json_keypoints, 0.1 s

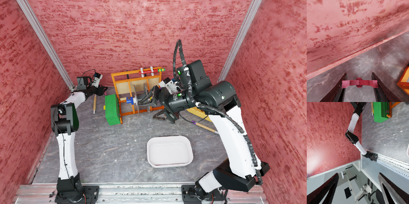R 181 -49 456, 9 85 -53, -3 -53 -85, 87. L 663 293 86, 76 -40 -50, -47 -88 0, 53. Camera -131 -60 883, 63 -1 -77, -1 -100 0
{"right": {"points": [169.9, -150.7, 519.5, 182.7, -21.2, 501.7, 179.7, -77.3, 411.0]}, "left": {"points": [571.3, 341.3, 146.6, 645.9, 260.6, 86.2, 680.1, 325.3, 86.3]}}

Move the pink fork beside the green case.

{"right": {"points": [169.8, -150.5, 519.7, 182.6, -20.8, 502.2, 179.6, -77.4, 410.8]}, "left": {"points": [568.9, 340.7, 182.9, 645.8, 265.1, 121.9, 674.6, 319.5, 121.8]}}
